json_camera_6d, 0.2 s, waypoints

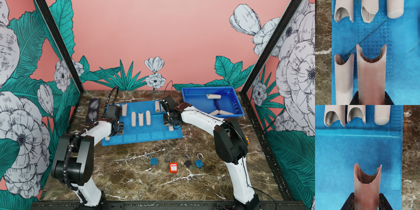R 75 97 990, -7 26 96, 99 -5 9, 28. L -233 137 961, -13 20 97, 99 -1 14, 26. Camera 891, 1 -64 -77
{"right": {"position": [0.075, 0.097, 0.990], "rotation": [-0.076, -0.965, 0.251, 0.994, -0.054, 0.091], "gripper": 0.028}, "left": {"position": [-0.233, 0.137, 0.961], "rotation": [-0.038, -0.979, 0.201, 0.990, -0.011, 0.137], "gripper": 0.026}}

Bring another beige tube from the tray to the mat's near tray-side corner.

{"right": {"position": [0.066, 0.088, 0.982], "rotation": [-0.084, -0.972, 0.219, 0.990, -0.057, 0.129], "gripper": 0.008}, "left": {"position": [-0.234, 0.129, 0.958], "rotation": [-0.036, -0.983, 0.179, 0.990, -0.011, 0.141], "gripper": 0.008}}
